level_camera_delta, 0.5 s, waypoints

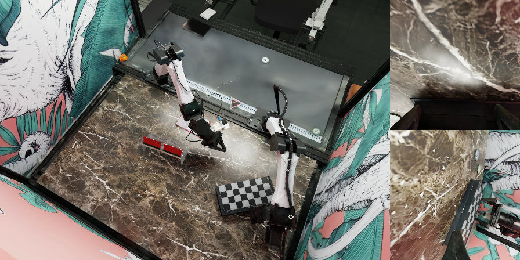R 121 1067 445, 71 55 -44, 46 -83 -30, 0. L 279 1118 185, -1 97 24, -98 3 -19, 93. Camera 1150, 0 89 45, 100 1 0

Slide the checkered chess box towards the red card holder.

R500500500500501500499 L495499528489488501501
